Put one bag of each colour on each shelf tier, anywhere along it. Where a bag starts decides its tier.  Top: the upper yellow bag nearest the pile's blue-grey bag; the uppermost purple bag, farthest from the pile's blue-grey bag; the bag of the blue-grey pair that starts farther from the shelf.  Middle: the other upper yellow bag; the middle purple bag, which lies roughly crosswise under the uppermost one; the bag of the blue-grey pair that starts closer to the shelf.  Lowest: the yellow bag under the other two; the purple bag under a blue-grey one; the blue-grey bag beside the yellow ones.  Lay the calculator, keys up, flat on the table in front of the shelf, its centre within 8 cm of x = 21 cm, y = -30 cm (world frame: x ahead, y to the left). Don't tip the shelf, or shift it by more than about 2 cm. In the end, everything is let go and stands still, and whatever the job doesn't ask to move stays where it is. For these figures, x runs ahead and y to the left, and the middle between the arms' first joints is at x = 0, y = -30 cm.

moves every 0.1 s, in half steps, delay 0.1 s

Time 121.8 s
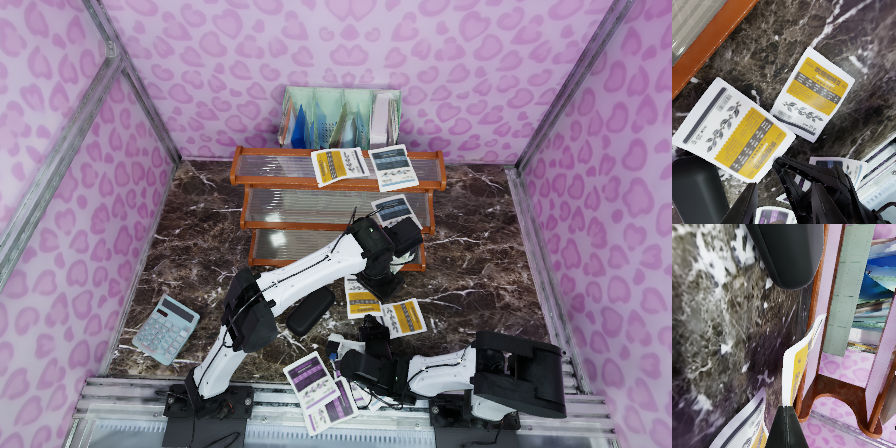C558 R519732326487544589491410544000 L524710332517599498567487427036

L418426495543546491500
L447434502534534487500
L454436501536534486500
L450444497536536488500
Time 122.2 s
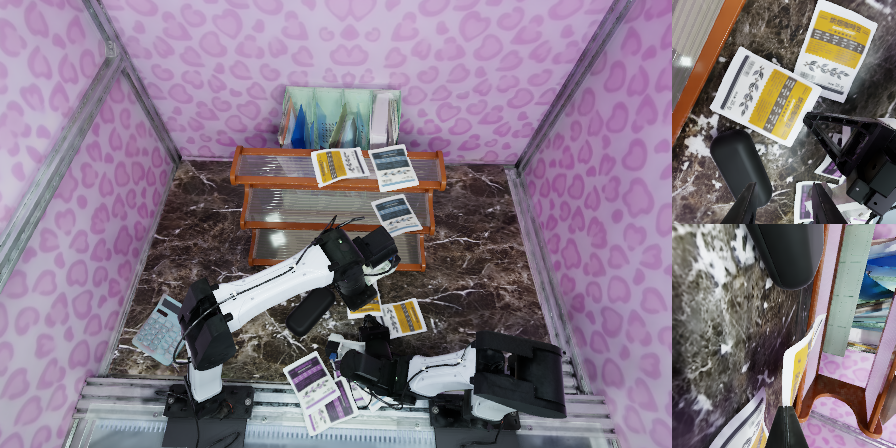C558 R519732326487544589491410544000 L510706330516598510550501413036

L452450493529530489500
L451442491534532487500
L451446487538536486500
L459454488529530489500
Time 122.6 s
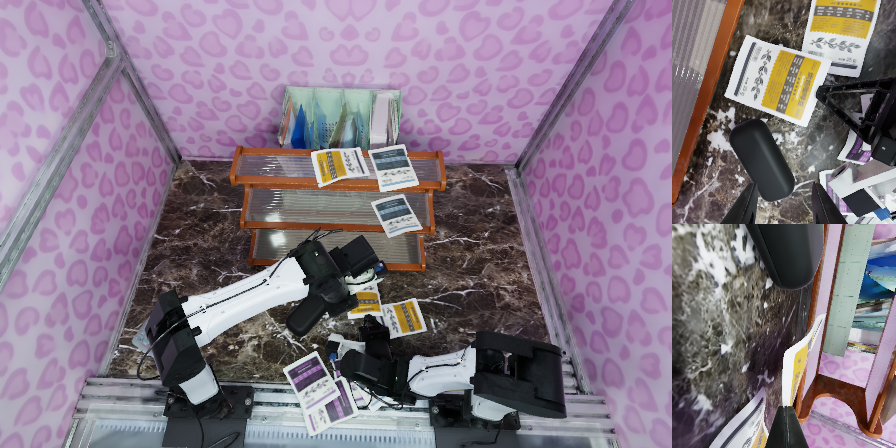C558 R519732326487544589491410544000 L500706327516597517538510408036

L462452482534534487500
L464458478536536488500
L450470460539542490500
L450466456541544490500
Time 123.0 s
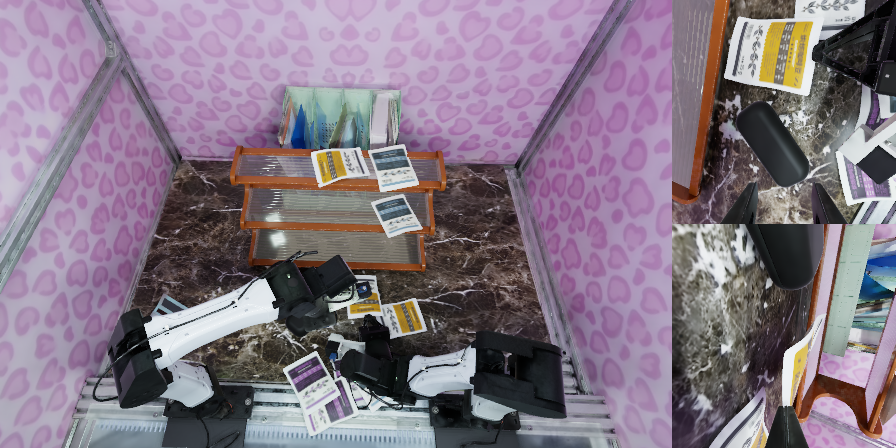C558 R519732326487544589491410544000 L489708320518595527519523405036

L460468456541544488500
L465476454541544490500
L471484449541544490500
L473490447541542490500
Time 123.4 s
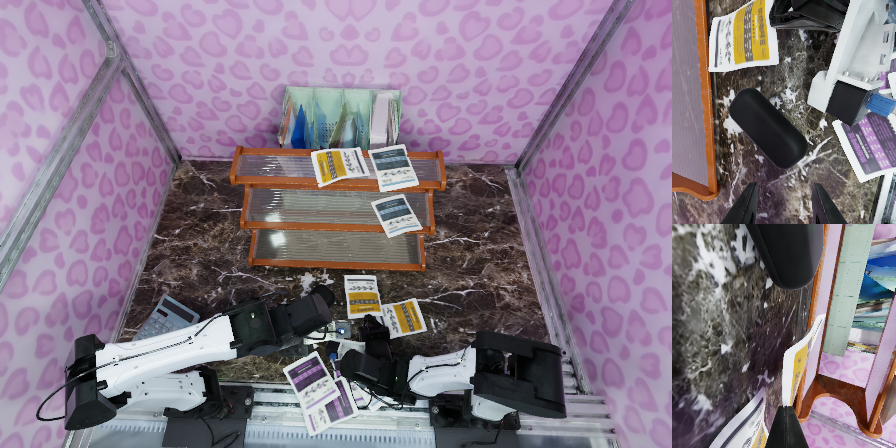C558 R519732326487544589491410544000 L481710310525590537495539408036

L480492444541540490500
L484494444539536488500
L494486465530522487500
L493488467526516487500
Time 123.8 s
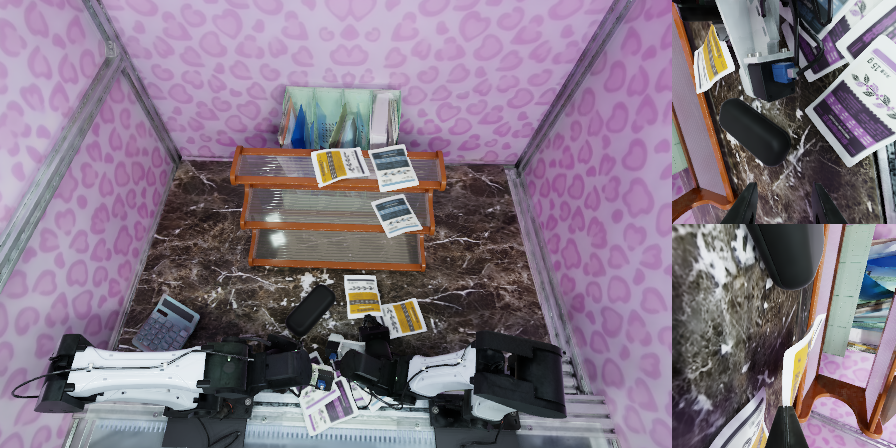C558 R519732326487545589491410544000 L477715298534583544470554421036

L492490461528518485500
L492490465522516486500
L487492466520514486500
L487490472520508486500
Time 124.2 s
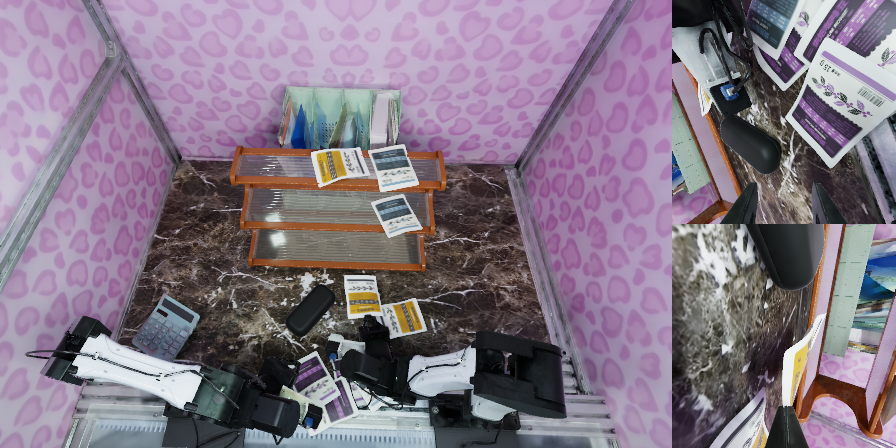C558 R519732326487545589491411544000 L476717291540578549460562433036

L486496464519512488500
L488490483511504487500
L491488491509500489500
L493486491507500489500
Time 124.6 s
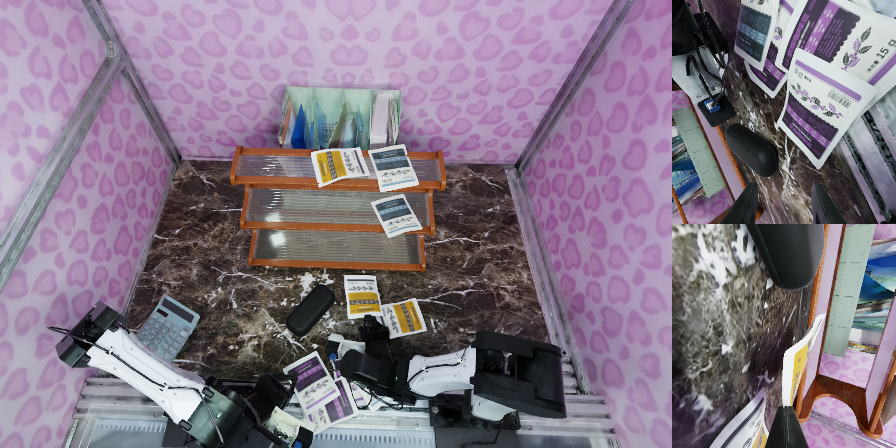C558 R519732326487545589491411544000 L474720285545573551454568442036

L494488485507504489500
L493490489507502491500
L493488493505502490500
L495486493505502490500
